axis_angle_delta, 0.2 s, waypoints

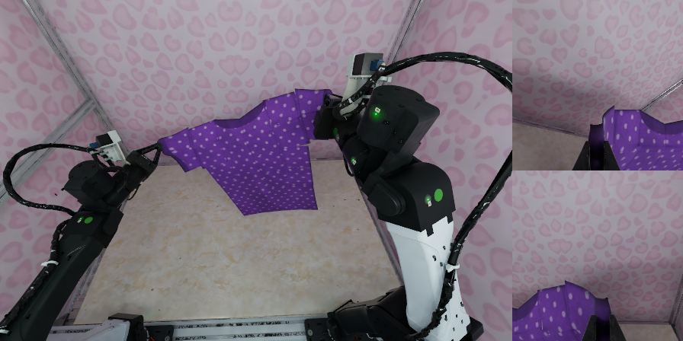R 331 -228 604, 100 6 -1, 5 -100 -8, 11. L 394 204 438, 90 -42 8, -34 -59 73, 11. Camera -67 -64 832, 67 -1 -74, -3 -100 -2

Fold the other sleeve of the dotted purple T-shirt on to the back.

right position: -2.6 0.1 -2.8; rotation: 0.65 0.58 0.50 10.4; gripper: 0.0
left position: -3.8 1.1 1.2; rotation: 0.85 0.51 -0.16 6.8; gripper: 0.0
